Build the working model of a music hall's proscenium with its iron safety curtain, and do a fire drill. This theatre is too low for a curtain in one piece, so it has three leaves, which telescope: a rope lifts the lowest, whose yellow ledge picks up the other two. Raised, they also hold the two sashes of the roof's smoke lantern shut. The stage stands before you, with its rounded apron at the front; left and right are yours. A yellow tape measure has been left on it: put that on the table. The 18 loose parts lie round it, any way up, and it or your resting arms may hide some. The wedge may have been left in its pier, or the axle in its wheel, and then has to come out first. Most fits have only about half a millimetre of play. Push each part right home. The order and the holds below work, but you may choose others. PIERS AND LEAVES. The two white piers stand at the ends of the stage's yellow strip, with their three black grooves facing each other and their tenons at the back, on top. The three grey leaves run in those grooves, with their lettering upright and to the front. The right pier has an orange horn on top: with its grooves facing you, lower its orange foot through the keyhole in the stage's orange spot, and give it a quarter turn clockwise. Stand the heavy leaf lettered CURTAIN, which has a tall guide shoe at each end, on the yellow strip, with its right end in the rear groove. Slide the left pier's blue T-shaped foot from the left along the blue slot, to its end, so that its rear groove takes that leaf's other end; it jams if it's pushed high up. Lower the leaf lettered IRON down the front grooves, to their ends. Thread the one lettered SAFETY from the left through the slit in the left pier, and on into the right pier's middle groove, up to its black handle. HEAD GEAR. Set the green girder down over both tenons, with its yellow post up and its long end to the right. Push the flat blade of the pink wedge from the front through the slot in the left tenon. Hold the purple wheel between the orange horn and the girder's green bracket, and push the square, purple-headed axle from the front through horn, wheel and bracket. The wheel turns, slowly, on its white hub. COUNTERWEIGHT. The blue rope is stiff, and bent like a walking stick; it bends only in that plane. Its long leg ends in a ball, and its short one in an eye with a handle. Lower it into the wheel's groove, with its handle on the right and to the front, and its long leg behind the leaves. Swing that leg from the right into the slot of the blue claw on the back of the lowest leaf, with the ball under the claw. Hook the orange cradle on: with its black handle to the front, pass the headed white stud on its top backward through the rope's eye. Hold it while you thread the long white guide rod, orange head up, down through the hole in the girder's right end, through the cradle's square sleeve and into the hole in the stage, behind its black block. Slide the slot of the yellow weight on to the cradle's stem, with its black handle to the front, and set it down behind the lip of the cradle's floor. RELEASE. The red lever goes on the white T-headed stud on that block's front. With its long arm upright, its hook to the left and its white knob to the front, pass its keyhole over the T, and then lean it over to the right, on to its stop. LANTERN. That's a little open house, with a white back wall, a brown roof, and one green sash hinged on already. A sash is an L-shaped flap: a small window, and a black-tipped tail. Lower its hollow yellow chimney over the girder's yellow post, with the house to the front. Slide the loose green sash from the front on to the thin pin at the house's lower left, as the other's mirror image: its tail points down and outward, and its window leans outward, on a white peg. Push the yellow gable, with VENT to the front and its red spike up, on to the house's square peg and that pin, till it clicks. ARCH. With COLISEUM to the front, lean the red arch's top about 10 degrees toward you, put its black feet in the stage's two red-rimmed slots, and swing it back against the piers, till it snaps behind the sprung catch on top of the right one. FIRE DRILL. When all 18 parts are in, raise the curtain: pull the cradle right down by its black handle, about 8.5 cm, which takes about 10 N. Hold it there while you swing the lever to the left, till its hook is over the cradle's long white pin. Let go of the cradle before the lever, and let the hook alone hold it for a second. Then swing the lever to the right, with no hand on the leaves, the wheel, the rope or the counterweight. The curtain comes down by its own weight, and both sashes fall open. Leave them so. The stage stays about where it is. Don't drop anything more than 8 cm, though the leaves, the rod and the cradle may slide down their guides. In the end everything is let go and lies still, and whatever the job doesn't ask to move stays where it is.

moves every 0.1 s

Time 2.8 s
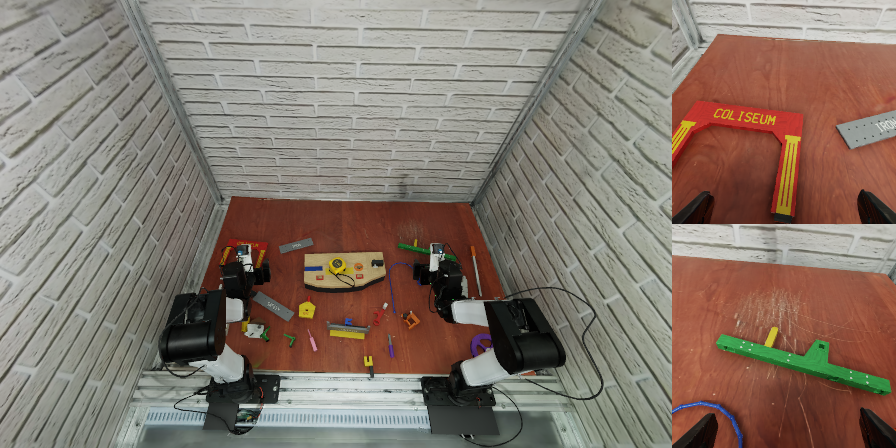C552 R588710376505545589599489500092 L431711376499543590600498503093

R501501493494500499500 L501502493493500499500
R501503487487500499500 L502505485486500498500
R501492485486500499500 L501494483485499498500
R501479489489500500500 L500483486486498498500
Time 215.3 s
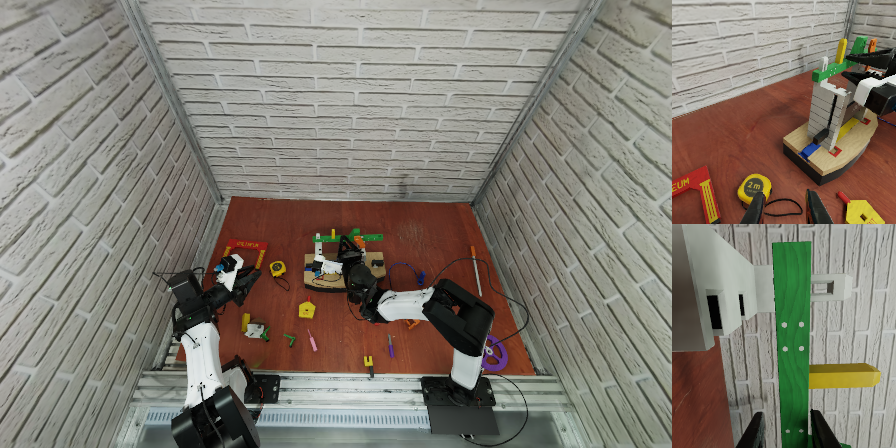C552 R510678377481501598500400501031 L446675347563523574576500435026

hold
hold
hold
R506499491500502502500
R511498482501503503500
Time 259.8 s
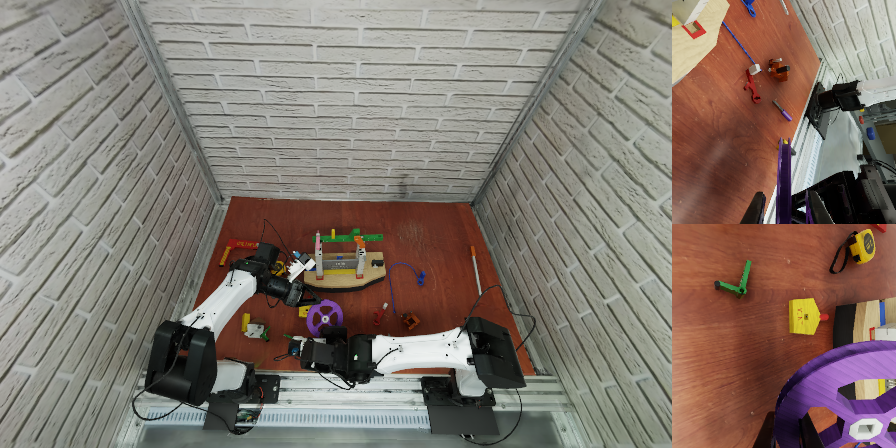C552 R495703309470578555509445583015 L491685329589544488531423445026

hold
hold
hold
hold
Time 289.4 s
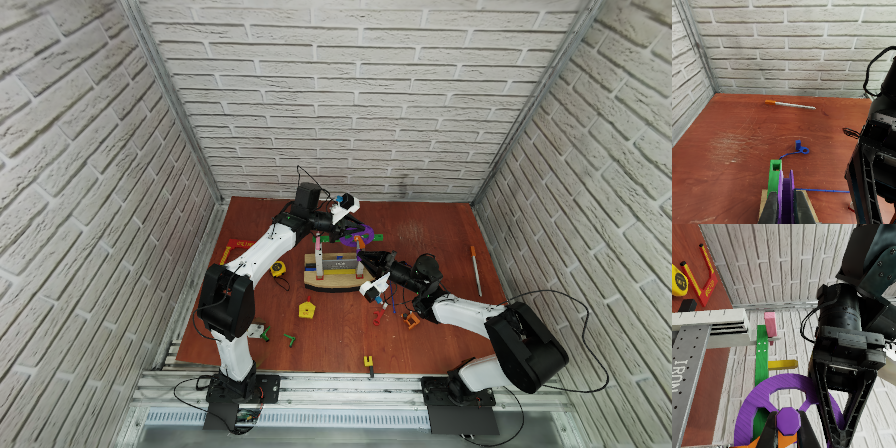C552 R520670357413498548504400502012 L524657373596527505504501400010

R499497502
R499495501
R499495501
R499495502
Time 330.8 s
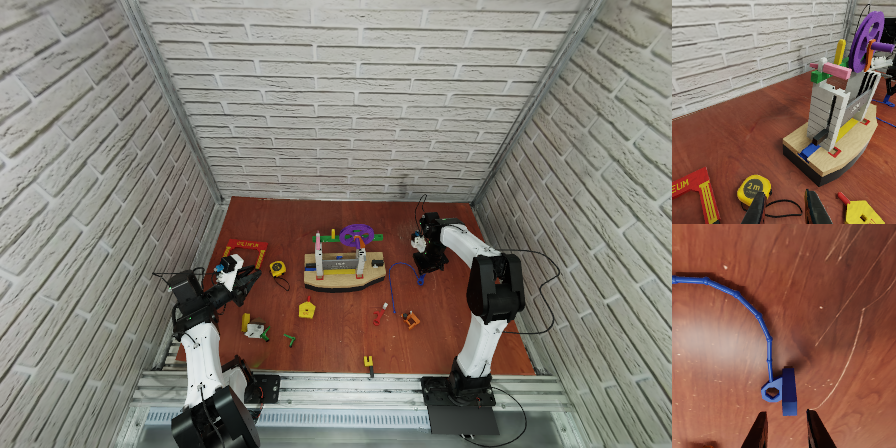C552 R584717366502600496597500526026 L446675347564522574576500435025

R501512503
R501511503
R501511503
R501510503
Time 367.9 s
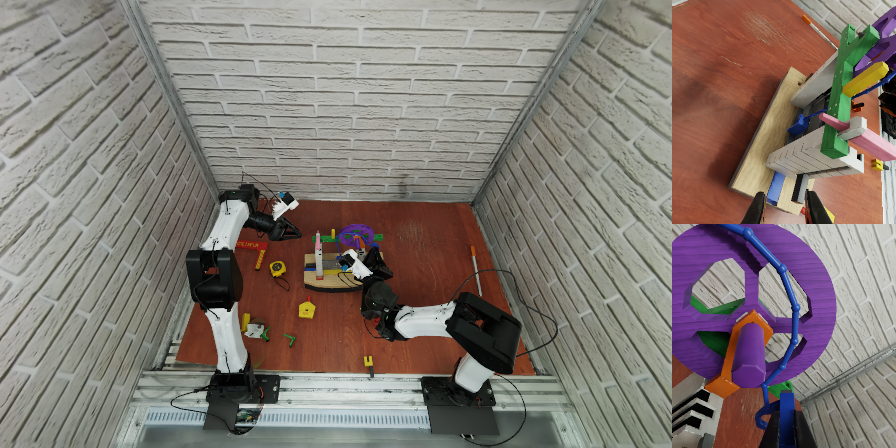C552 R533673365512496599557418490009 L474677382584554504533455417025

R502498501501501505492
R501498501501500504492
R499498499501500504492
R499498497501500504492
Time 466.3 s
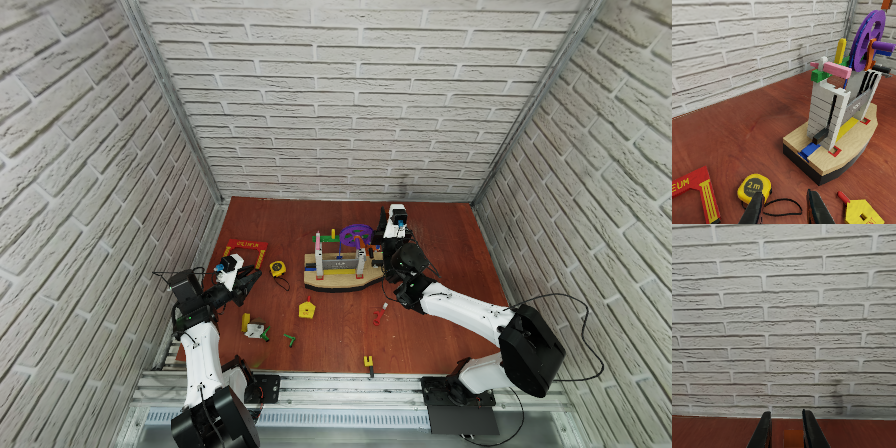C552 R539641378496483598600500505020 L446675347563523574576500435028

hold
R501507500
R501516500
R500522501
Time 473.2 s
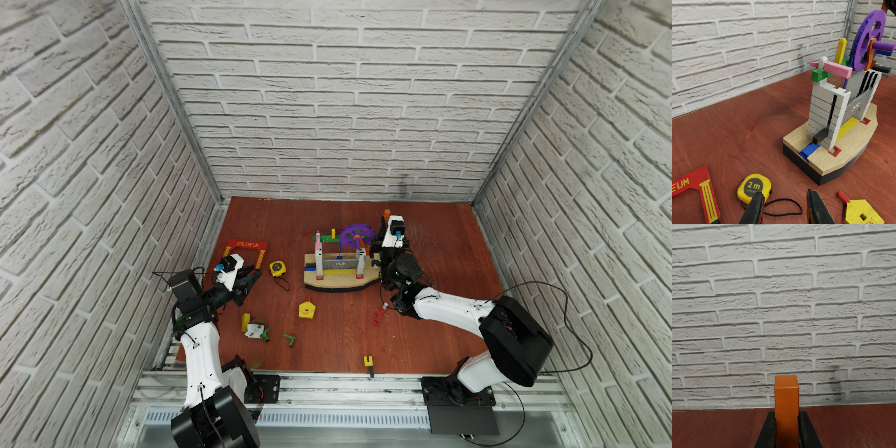C552 R540652378499484599600503502014 L446675347563523574576500435028

R500501501500500500495
R500501500500500500495
R500501500500500500495
R500501501500500500509
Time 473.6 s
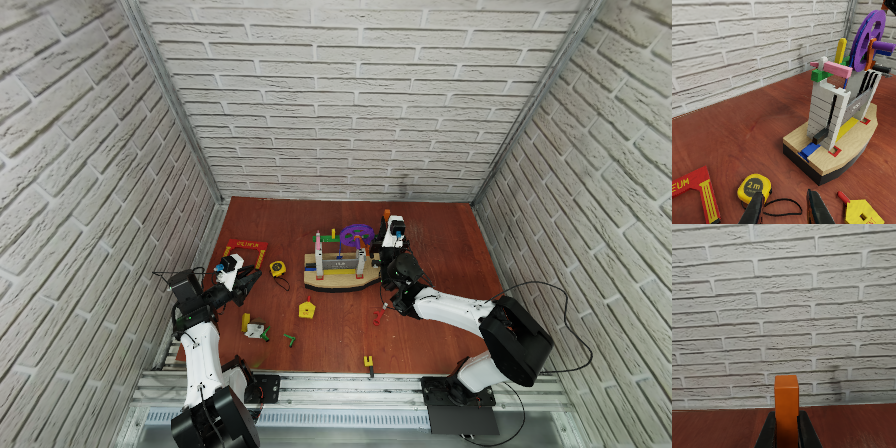C552 R540652378499484599600503502014 L446675347563523574576500435028

R500501501
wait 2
R499501500500499499500
R498501499500499498500
R497502498500498497500
R497502497500498497500
R496503497500498497500
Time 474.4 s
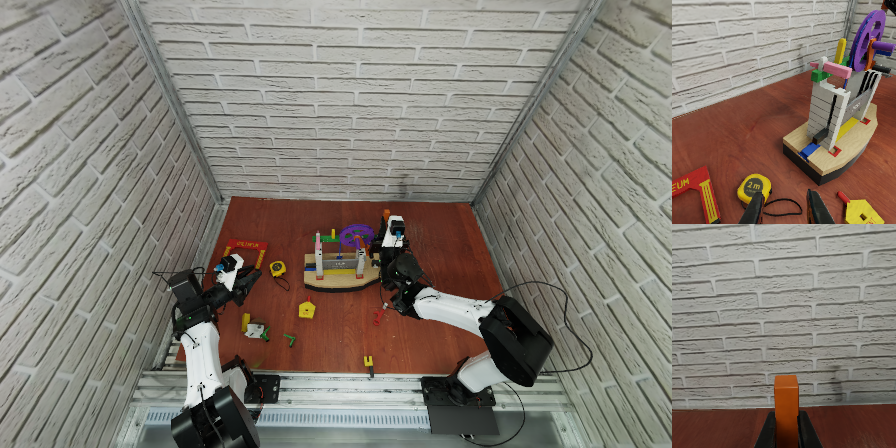C552 R540652378498484599600503502014 L446675347563523574576500435028

R497505497499498497500
R497507497499498497500
R497508497499498497500
R497510497499498497500
R497512497499498497500
R497514497499498497500
R497516498499498497500
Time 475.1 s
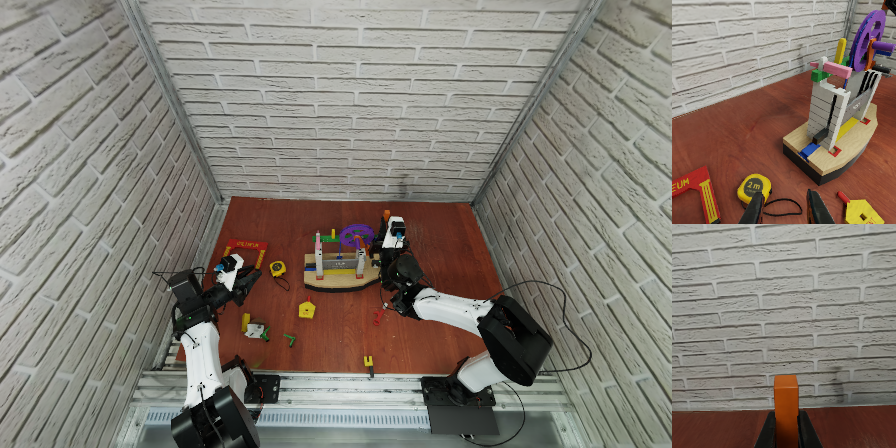C552 R540652378498482598600504503014 L446675347563523574576500435028

R496518498498498496500
R496519498497498496500
R496519499497498495500
R496519499496499495500
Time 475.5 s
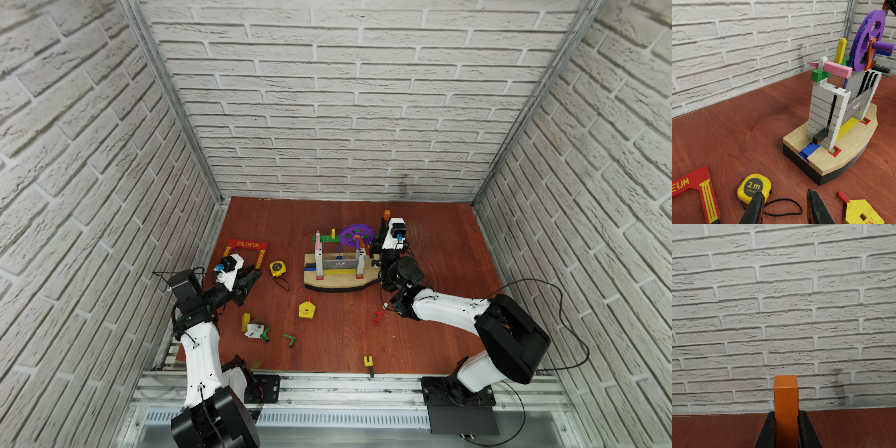C552 R540652377498480598600505503014 L446675347563523574576500435028

R496519499496499495500
R496519499495499495500
R496519499495499495500
R496519500495499495500
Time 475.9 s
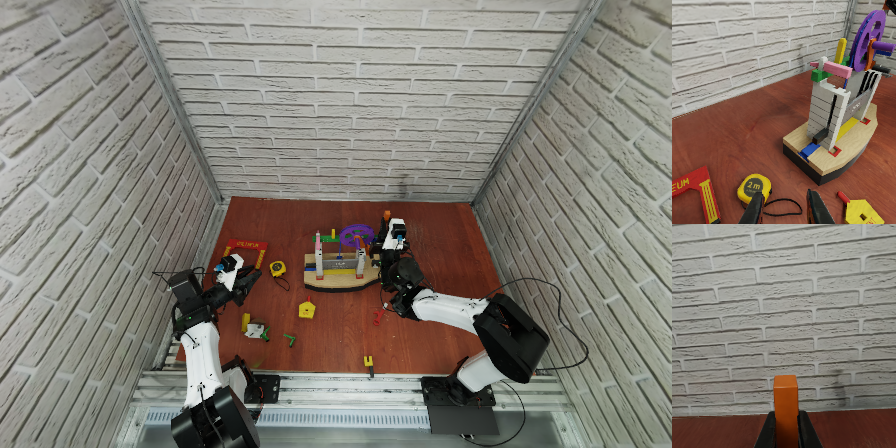C552 R540652377498479598600506503014 L446675347563523574576500435028

R496518500495499495500
R496518501495499495500
R496517501495499495500
R497513501496500496500
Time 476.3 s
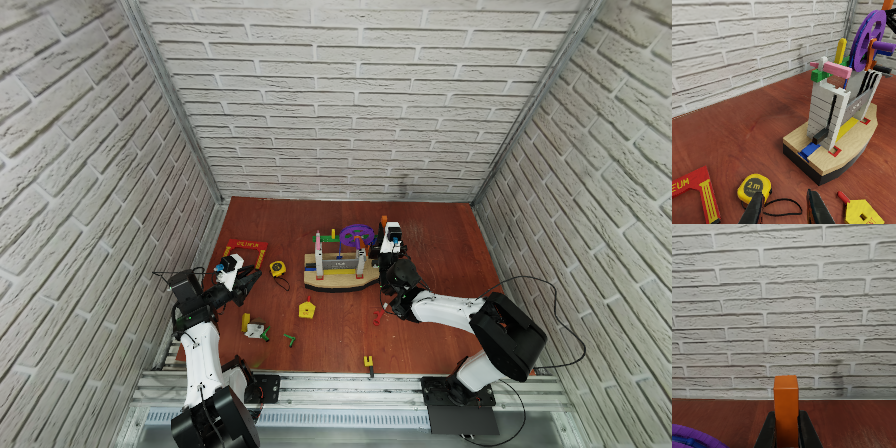C552 R538660377496487599600499504014 L446675347563523574576500435028

R500496500
R503479499505500505500
R503478499505500505500
R500500500500500500500
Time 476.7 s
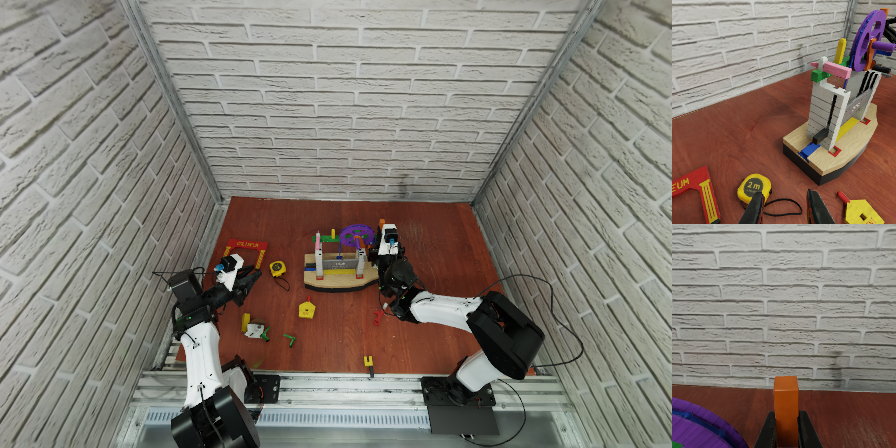C552 R538663377495489599600497504014 L446675347563523574576500435028

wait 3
R502500500502500501500
R503501501503501503500
R504502500504501504500
R505502500506501505500
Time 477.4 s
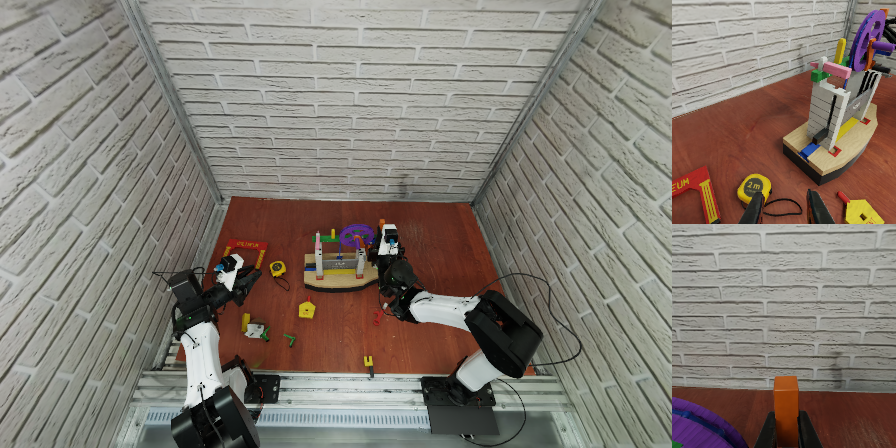C552 R538663378496488599600497504014 L446675347563523574576500435028

R505502500505501504500
R504500500504500503500
R504498500503500503500
R503498500502500502500
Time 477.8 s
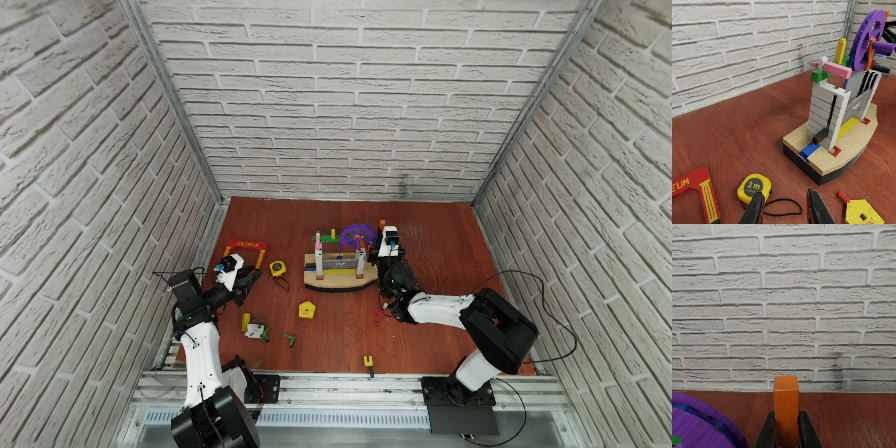C552 R538664377496486599600499504014 L446675347563523574576500435028

R503498500502500502500
R503498500
R502499501
hold
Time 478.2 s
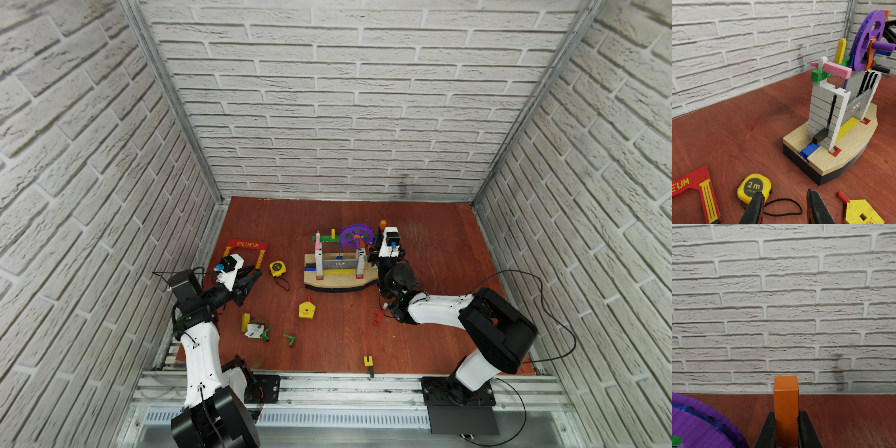C552 R539663377496485599600501504014 L446675347563523574576500435028

hold
hold
hold
R500500500500500500514
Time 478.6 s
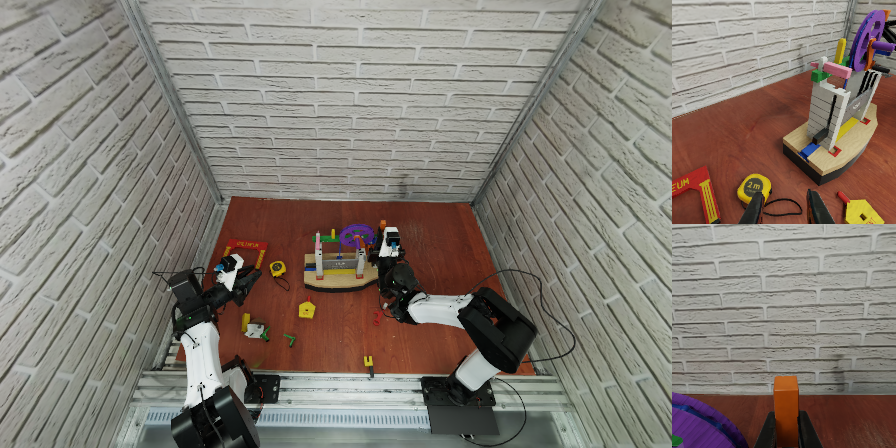C552 R539663377496484599600501504017 L446675347563523574576500435028

R500500500500500500513
R501500500500500500507
hold
R501502500
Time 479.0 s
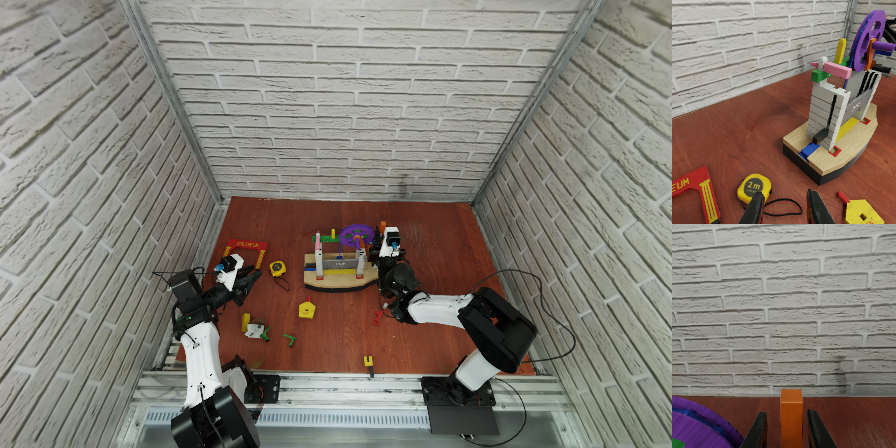C552 R538663377495483598600501505026 L446675347563523574576500435028

R501502500
R501496500
R501491501501501500500
R501487501
R501483501
R501483501
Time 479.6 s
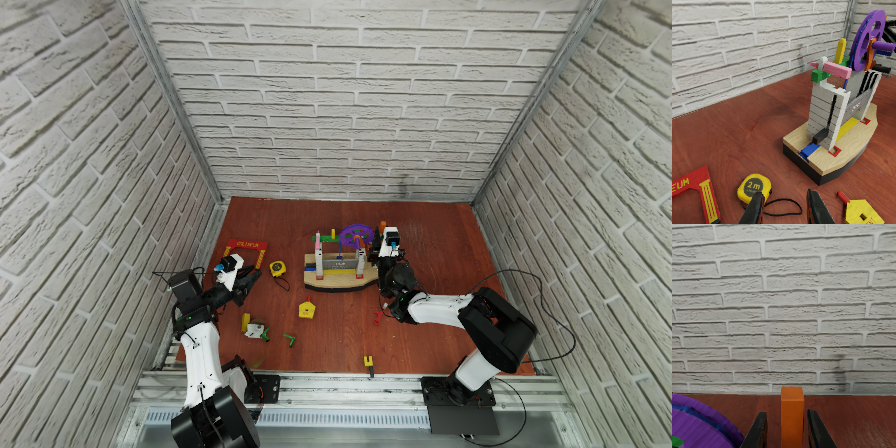C552 R538663377495485599600501505026 L446675347563523574576500435028

R502482500
R502483500
R502484500
R502485500
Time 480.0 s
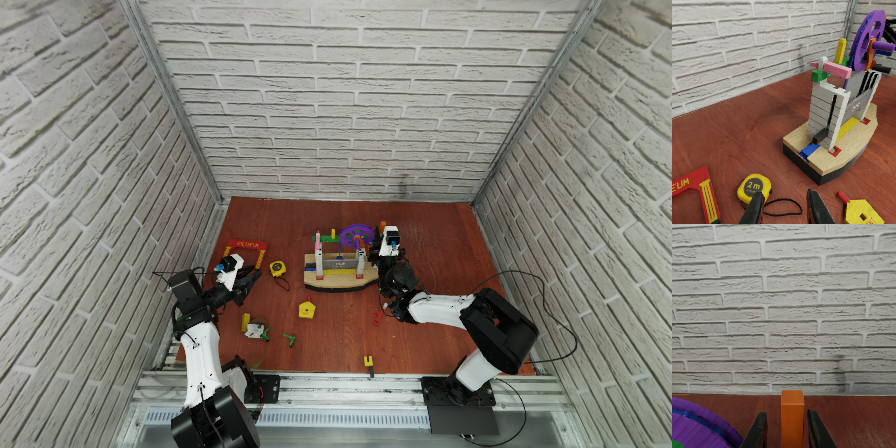C552 R538663377495485599600500505026 L446675347563523574576500435028

R502484500
R501486500
R501491500
hold
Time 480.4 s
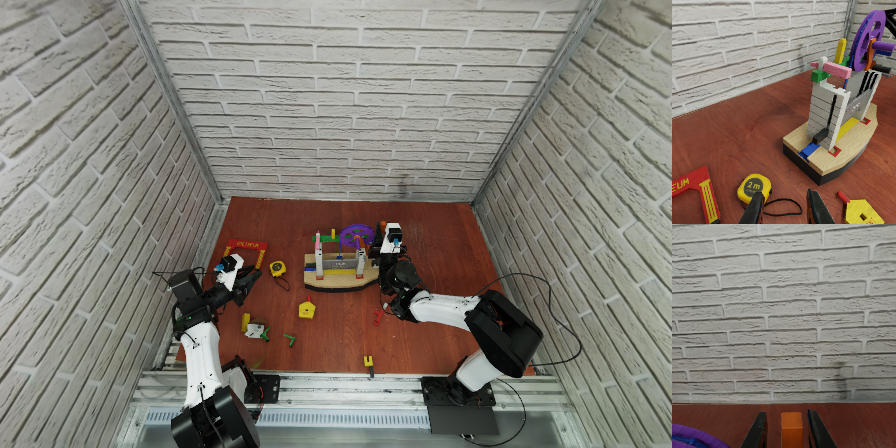C552 R539658377496482598600503505026 L446675347563523574576500435028

hold
hold
hold
hold
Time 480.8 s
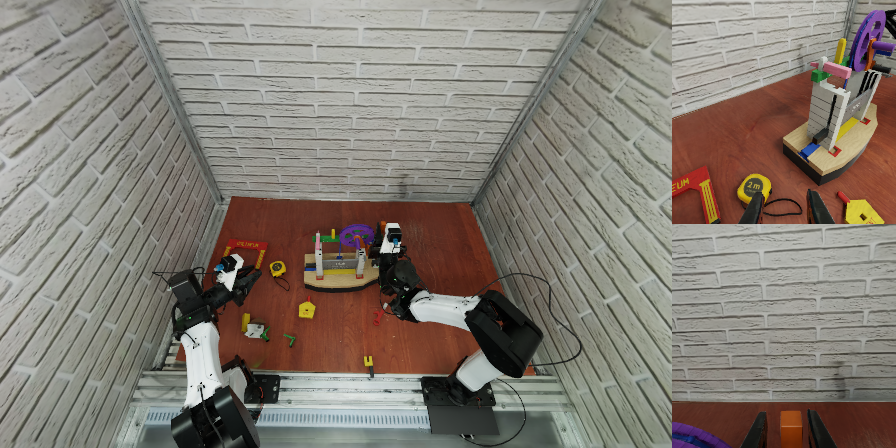C552 R539659377496483598600502504026 L446675347563523574576500435028

R500500500500500500495
R500500500500500500495
R500500500500500500495
R500500500500500500495
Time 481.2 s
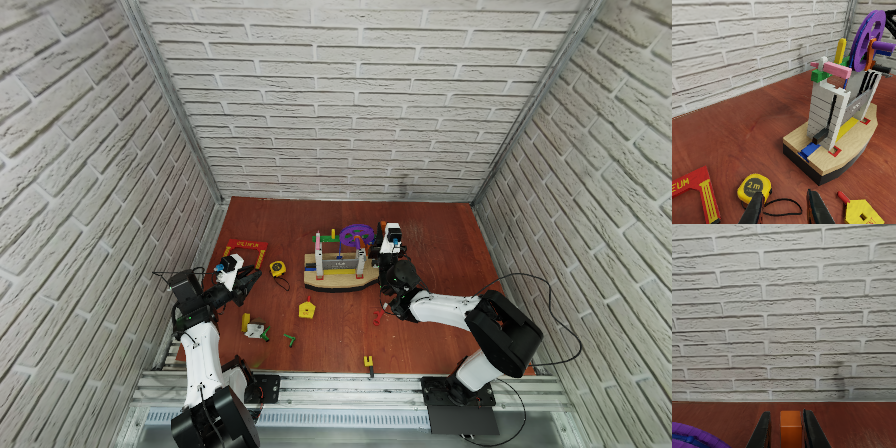C552 R539659377496483598600501504021 L446675347563523574576500435028

R500500500500500500495
R500500500500500500495
R500500500500500500495
R500500500500500500495
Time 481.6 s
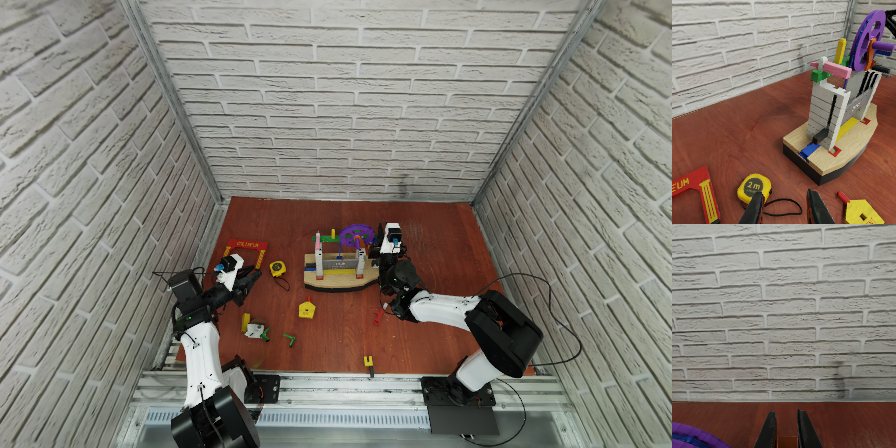C552 R539659377496483598600501504014 L446675347563523574576500435028

R500500500500500500495
R500500500500500500495
R500500500500500500495
R500500500500500500495
